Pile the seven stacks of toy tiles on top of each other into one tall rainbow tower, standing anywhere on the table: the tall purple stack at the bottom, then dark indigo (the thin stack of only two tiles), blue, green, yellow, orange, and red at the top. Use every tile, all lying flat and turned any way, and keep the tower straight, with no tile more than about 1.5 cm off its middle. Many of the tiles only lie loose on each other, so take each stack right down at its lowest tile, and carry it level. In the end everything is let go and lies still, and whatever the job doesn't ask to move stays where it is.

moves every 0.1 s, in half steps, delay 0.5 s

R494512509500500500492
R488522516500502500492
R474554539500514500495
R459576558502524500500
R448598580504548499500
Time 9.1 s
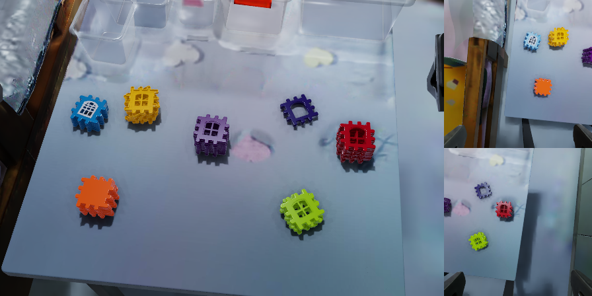C560 R563605329499588547600500503094 L427607329501589545600499500094

R450604597507574498500
R453606608509596498500
R461606608511610498500
R468600599513618497500
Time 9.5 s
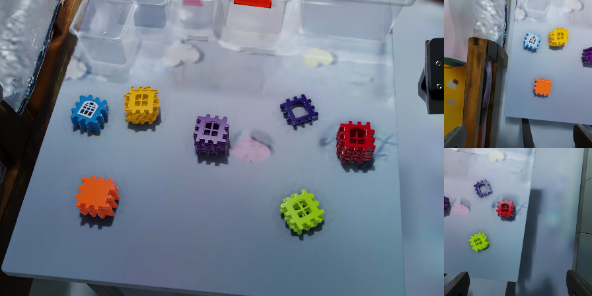C560 R560612331499590544600500502086 L427607329501589545600499500094

R470596591513620497500
R463592594515618497500
R457590599519616496500
R457588584515600496500
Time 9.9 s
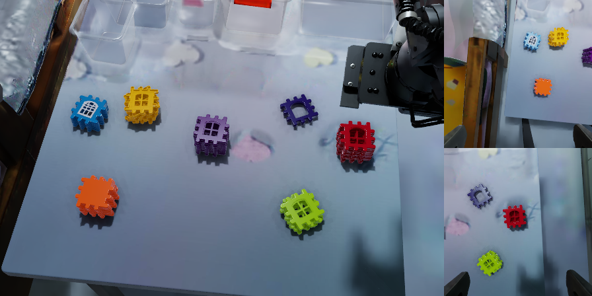C560 R548631343511592537597498476086 L427607329501589545600499500094

R461590567509586496500
R474576539503562495500
R482562524500544492500
R491540504496526491500
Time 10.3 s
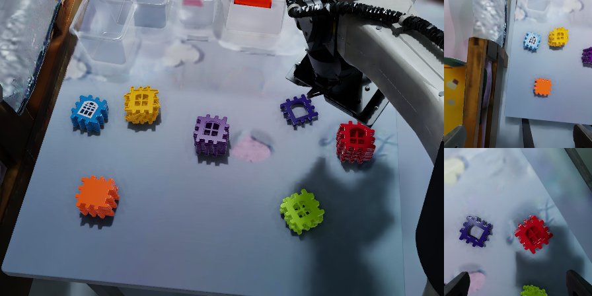C560 R539654361531592524567497425086 L427607329501589545600499500094

R497526497494516490500
R503512486492508490500
R506504485493504488500
R507500481491502487500
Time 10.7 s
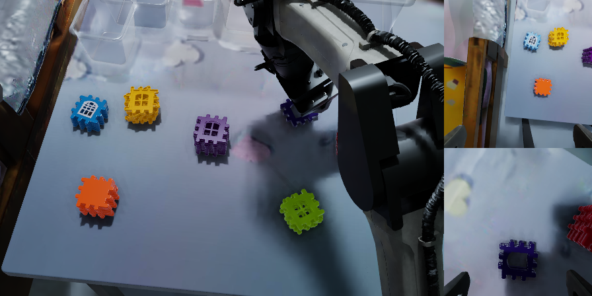C560 R532668373535592518540502408086 L427607329501589545600499500094

R509500482491502487500
R507500481490502489500
R509502482490500489500
R507502481490500489500
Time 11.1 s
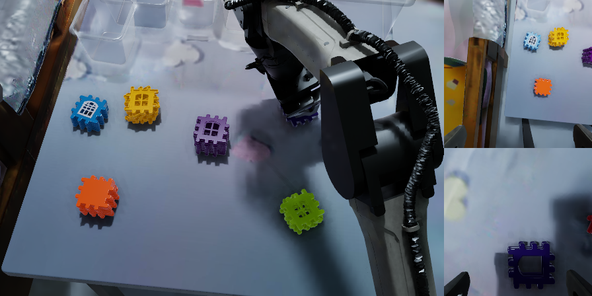C560 R530673376536592516532504405086 L427607329501589545600499500094

R506502483492500492500
R507500489495500495500
R505498495
R502498499
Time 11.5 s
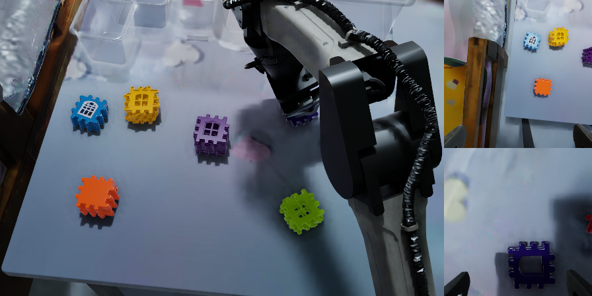C560 R530673375537591516531504405086 L427607329501589545600499500094

hold
hold
hold
R500506500
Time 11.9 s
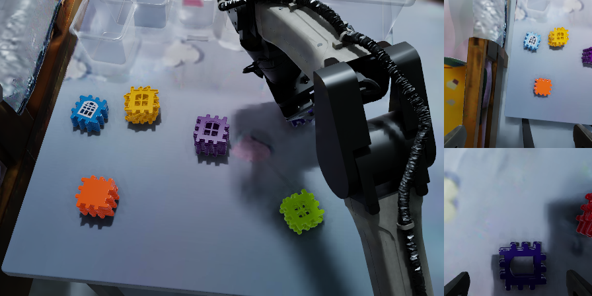C560 R530673373541590513531499405086 L427607329501589545600499500094

R499514498
R497528495501498502500
R496542493
R495546495
R491540504505496503500
R490534508505496503500
R490534506505496503500
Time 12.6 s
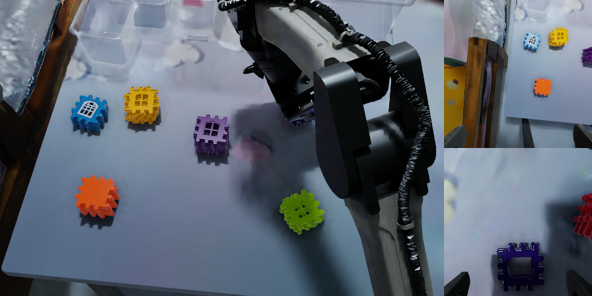C560 R531674373542590512531498405086 L427607329501589545600499500094

R491530504
R494528501
R493520502
R494518501
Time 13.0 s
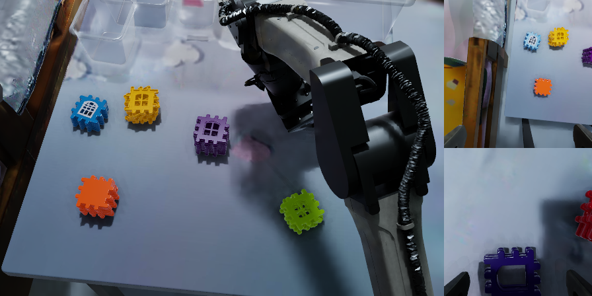C560 R531679371542590511531497405086 L427607329501589545600499500094

R494518499
R494518499
R496514499
R498510501
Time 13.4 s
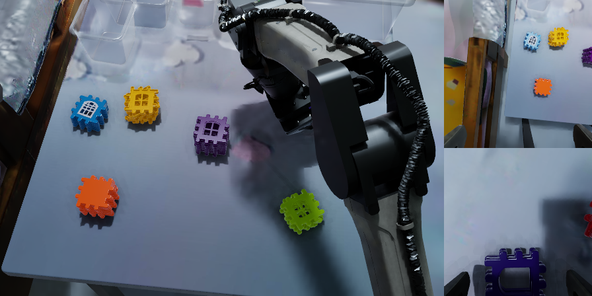C560 R531681372541590512532499405086 L427607329501589545600499500094

R498506501
R498504500
hold
hold
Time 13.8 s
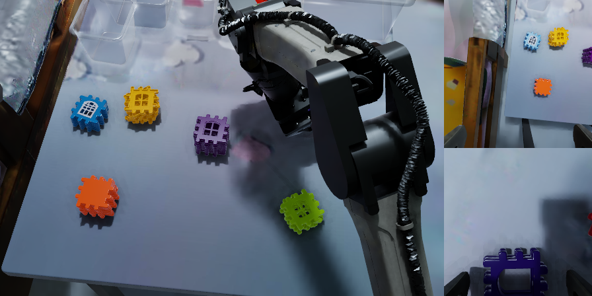C560 R530682372541590513532499405086 L427607329501589545600499500094

R500504498
R500508498
R500508498
R500508498
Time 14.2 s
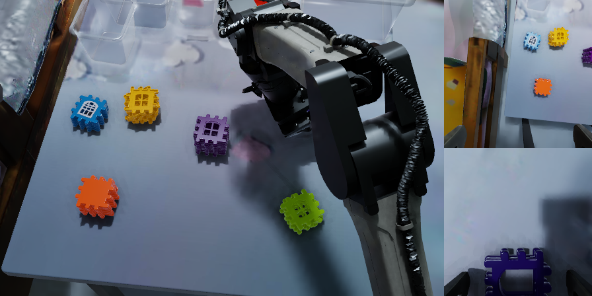C560 R530683372541590514532500405086 L427607329501589545600499500094

R500508498
R500508498
R500506498
R500506498
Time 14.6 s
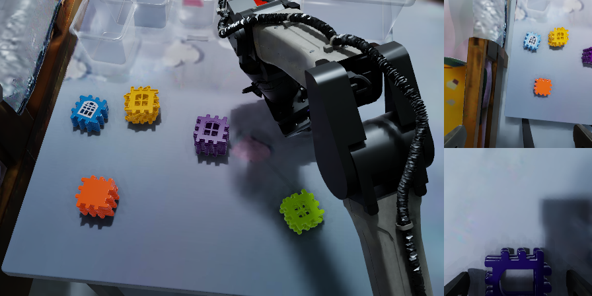C560 R530683372541590514533500406086 L427607329501589545600499500094

R500506498
R500506498
R500508498498502500460
R500506498498502500460
R500506498498502501460
R499506498498502501460
R499506498498502501460
R499506498498502501460
R499506498498502501460
R499494498
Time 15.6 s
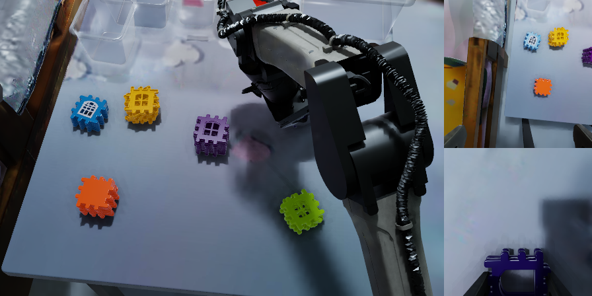C560 R530683372541590514533500406049 L427607329501589545600499500094

R499480498
R495444488498492501490
R490408481498484501490
R476384455498458501490
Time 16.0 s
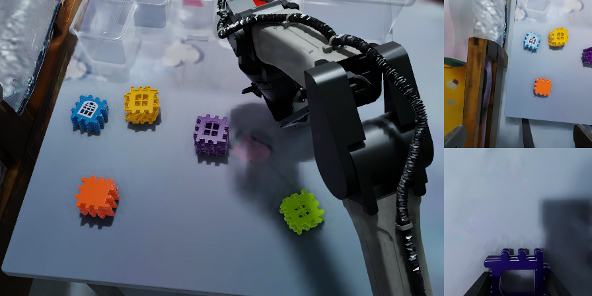C560 R530683372541590514533500406048 L427607329501589545600499500094

R462360435501434502490
R447360430505416503490
R436374451512408509490
R425400480512406509490
R418414497510404509490
R407418520510404509490
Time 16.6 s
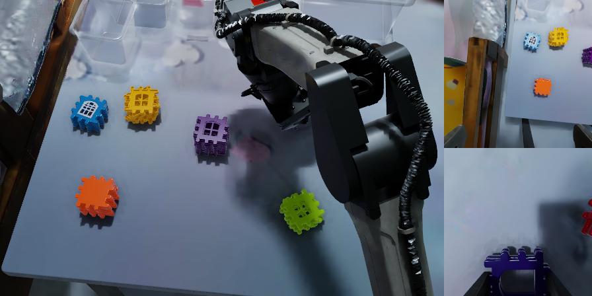C560 R529679367541590513542494410049 L427607329501589545600499500094

R398418529512402509490
R390436529514406510490
R380446528518410513490
R387462524519430515490
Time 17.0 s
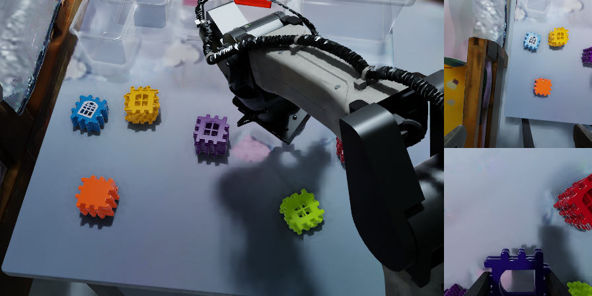C560 R521666356530592527577493436049 L427607329501589545600499500094

R403476520517448514490
R430484518516470512490
R451490515512482509490
R468484513512490509490
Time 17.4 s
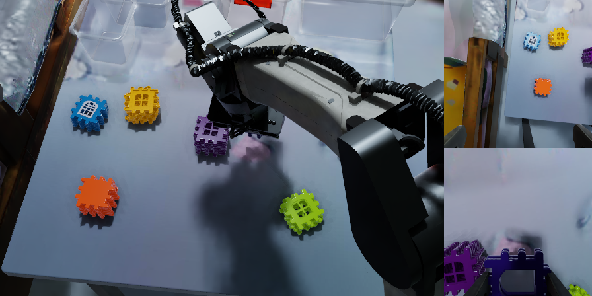C560 R508664356516593532597492477049 L427607329501589545600499500094

R478478513510494509490
R483474512510496509490
R484470515510498509490
R485472513510498509490
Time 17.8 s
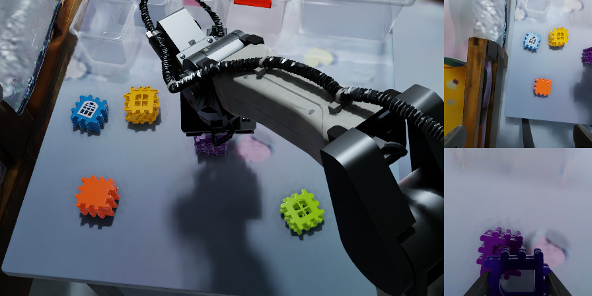C560 R496665357504593537600495502048 L427607329501589545600499500094

R485472513510498509490
R485472511508498508490
R488474507506498508490
R492476506507498506490
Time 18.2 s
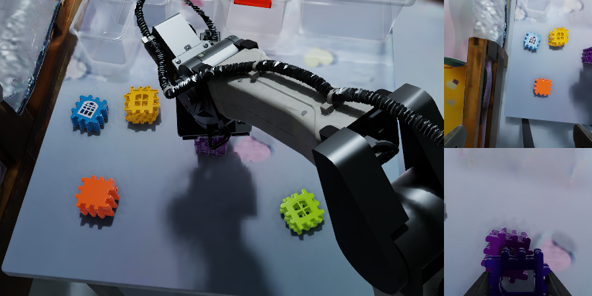C560 R495666357503593538600495504048 L427607329501589545600499500094

R494476507507500506490
R497478505505500503490
R498480501
R500486502
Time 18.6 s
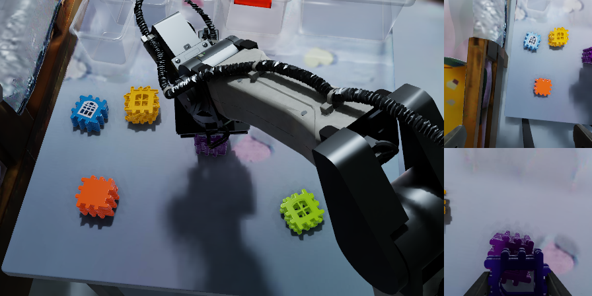C560 R494666357501592539600497504049 L427607329501589545600499500094

R500492500
R500496500
hold
hold
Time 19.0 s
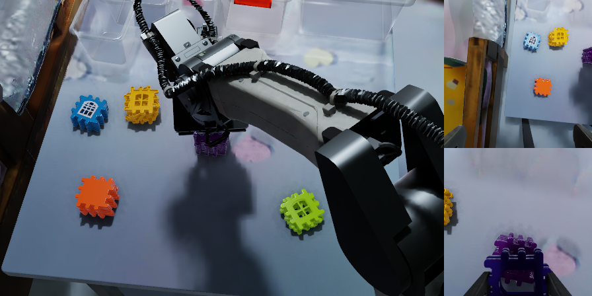C560 R493665358500591541600498505049 L427607329501589545600499500094

R500506502
R499514504
R497526505
R496538507
R497546505
R502556500
R505558497495500497490
R505558495493500494490
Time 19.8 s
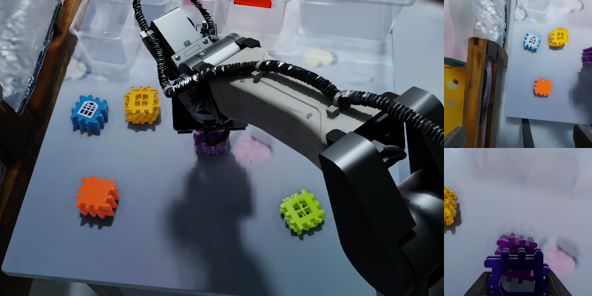C560 R492663358499591542600499505049 L427607329501589545600499500094

R505552495493500494490
R505550495493500494490
R508552494491500494490
R508552492491500494490
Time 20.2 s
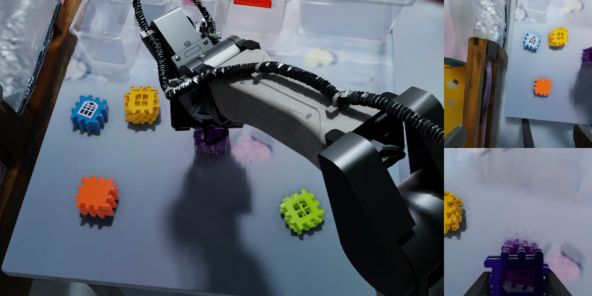C560 R491664360497590544600501505049 L427607329501589545600499500094

R508552492491500494490
R508546492491500494490
R505530495495500497490
R502510500
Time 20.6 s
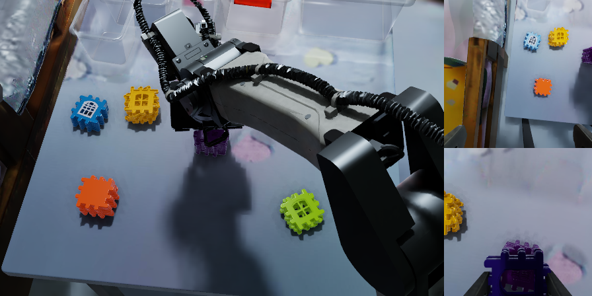C560 R491664360496589545600502505049 L427607329501589545600499500094

hold
hold
hold
hold
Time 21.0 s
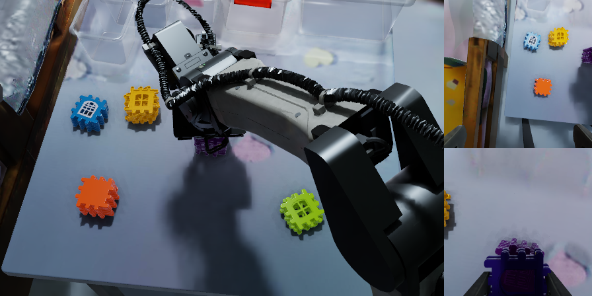C560 R492670359499591541600499505049 L427607329501589545600499500094

hold
R502498500500500500538 L502512509500502500492
R502498500500500500538 L504524515500502500492
R501486494500500500531 L511556540496520501495
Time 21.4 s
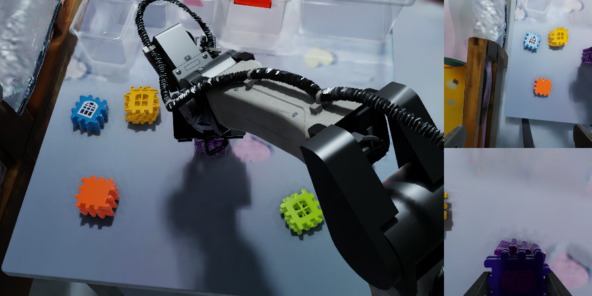C560 R492671359498591542600499505049 L427607329501589545600499500094

R501474488 L517580558492536500500
R504442476 L521590573487562503500
R505412464 L526592578487582503500
R525396446 L528582573486596505500
R542392438 L530574561488604507500
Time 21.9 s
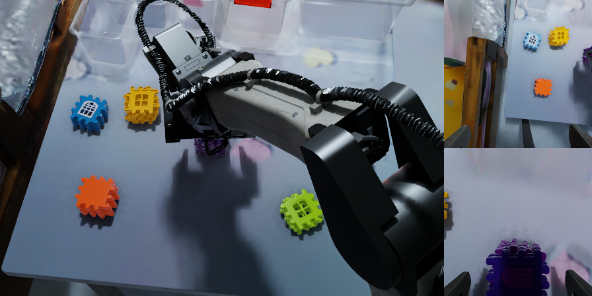C560 R492671359498591542600499505085 L427611330501590543600499499086

R584418424504498501500 L530560555489608510500
R624456407499494498500 L531550551493608511500
R645488402495488497500 L529548542491608512500
R652496416499484498500 L527554533488608514500
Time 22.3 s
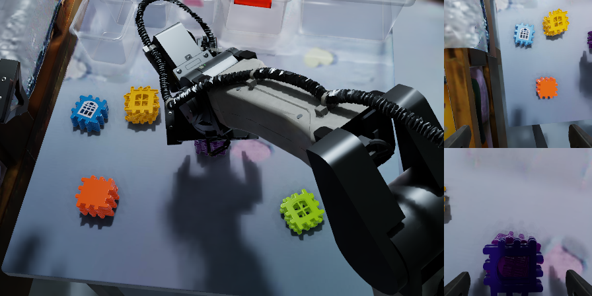C560 R493666355499592540600498506085 L428627340512595530595498470086

R631494429502480500500 L524560528486608517500
R605494441505476503500 L519564523485606521500
R576494457507478504500 L515570522486606523500
R560498465507482504500 L513574524488606526500
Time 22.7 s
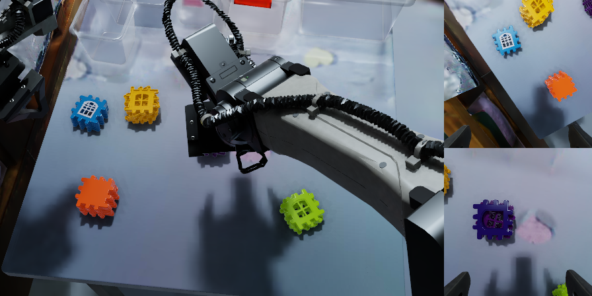C560 R505657344497591542600500508085 L430637350517597518574500433086

R536498478505484503500 L513582532489602526500
R521498489505488503500 L512590544494598525500
R505492497507492504500 L509584547497576520500
R500488500507494504500 L504576544499558514500
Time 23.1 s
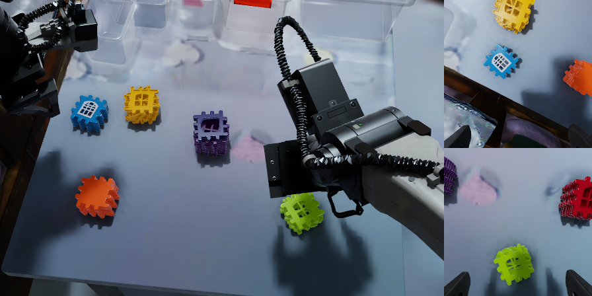C560 R529659331497592539599498512085 L434647359515599507533502406086

R497484503507496504500 L501552531500536510500
R497484505507498504500 L499536520501524506500
R499484506507500504500 L500518508499516504500
R499484506507500504500 L502512500497510503500
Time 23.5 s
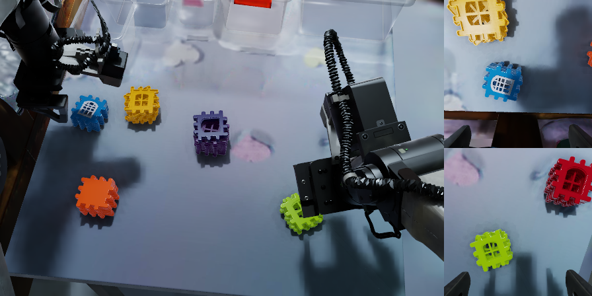C560 R536661326495592538598498518085 L438663367504600498482499402086

R499486504505500503500 L502512492493508502500
R499492504 L502512490491508502500
R500496502 L503512488491508502500
L503512486491506502500
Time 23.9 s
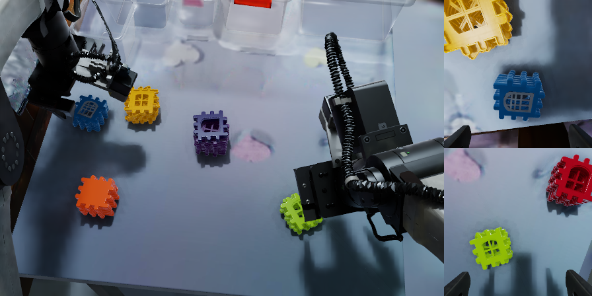C560 R536661326494592538598498520085 L438669371501600500471501404086

L503508486491506502500
L503504488494504501500
L500502490494502501500
L498500489
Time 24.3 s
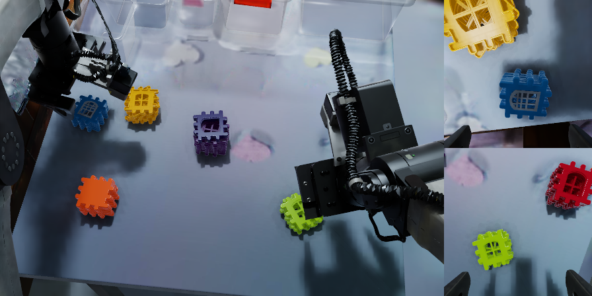C560 R536660327493591540598499520085 L438670372501600502469502405086

L498498491
L500498492
L499500496
hold
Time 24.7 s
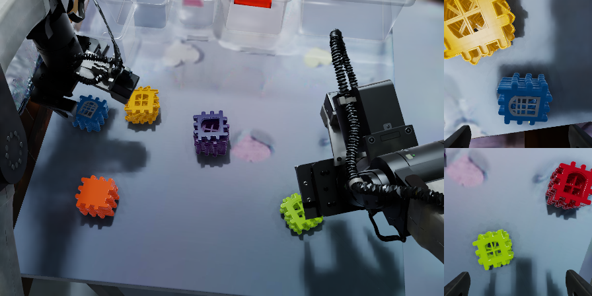C560 R536660327492591540598499520085 L438671372500600501467501406086

hold
hold
L500508500500502500500
L500518500
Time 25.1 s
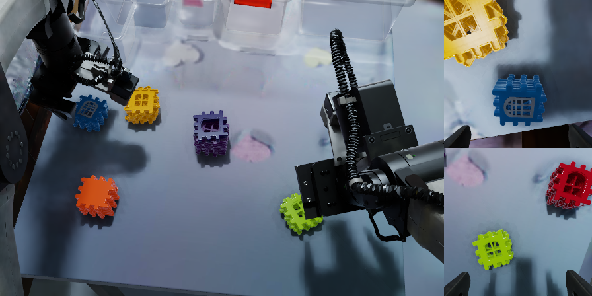C560 R536660327492591540598499520085 L438671371500600498466498406086

L500534500500506500500
L500550500500508500500
L501560502500508500500
L501562506502506500500
L502552511506504499500
L502544511506504499500
L502532511506502499500
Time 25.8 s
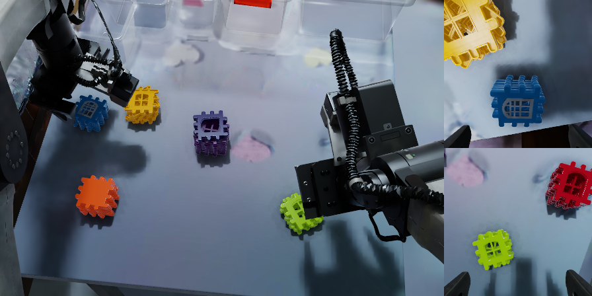C560 R536660327492591540598499520085 L438672370500600497465497406086

L502524511506502499500
L501520506
L501518504
L501516504
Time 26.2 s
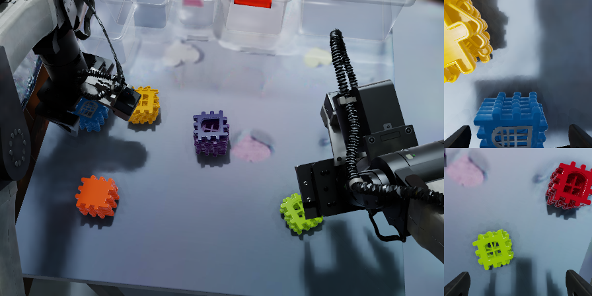C560 R536660327492591540598499520085 L438679369500600496463496407086

L501516502
L501512502
L500508502
L501502504
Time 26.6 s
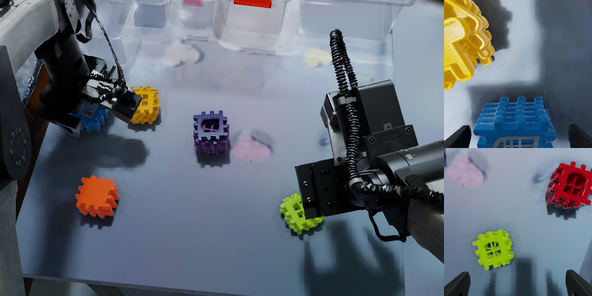C560 R536660327492591540598499520085 L438681370500600497462497407086

hold
hold
hold
hold
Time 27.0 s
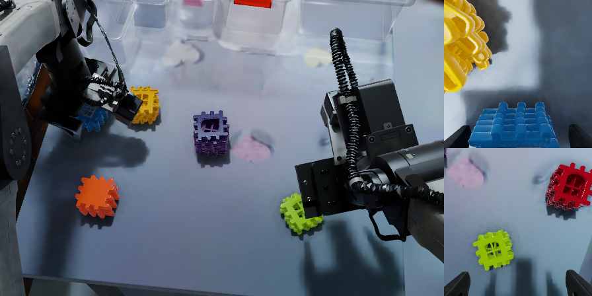C560 R536660327492591541598499520085 L438682370500600498462498408086

L500504498
L500506498
L500506498
L500506498
L500506498
L500506498
L500506498
L500506498
L500504498
L500506498
L500504498498500500460
L500504498498500500460
L499504494496500501460
L499504494496500501460
L499504494496500499460
